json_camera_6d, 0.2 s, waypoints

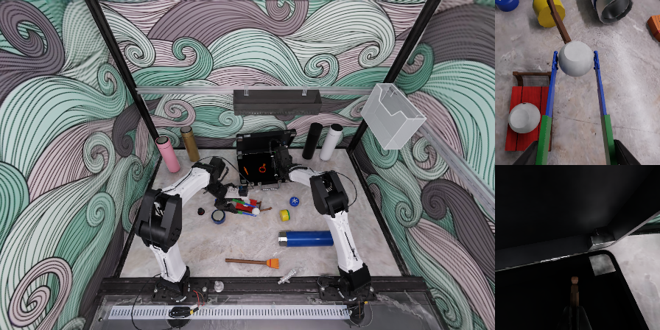R 184 -43 1108, 9 -32 94, 99 8 -7, 6. L -46 171 846, 60 62 51, -22 74 -64, 56. Camera 876, -1 -65 -76
{"right": {"position": [0.184, -0.043, 1.108], "rotation": [0.051, -0.944, -0.325, 0.995, 0.076, -0.067], "gripper": 0.006}, "left": {"position": [-0.046, 0.171, 0.846], "rotation": [0.772, -0.267, -0.577, -0.222, 0.738, -0.637], "gripper": 0.056}}

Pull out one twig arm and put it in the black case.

{"right": {"position": [0.187, -0.025, 1.131], "rotation": [0.064, -0.946, -0.319, 0.992, 0.095, -0.082], "gripper": 0.000}, "left": {"position": [-0.046, 0.169, 0.846], "rotation": [0.772, -0.266, -0.577, -0.219, 0.741, -0.635], "gripper": 0.046}}
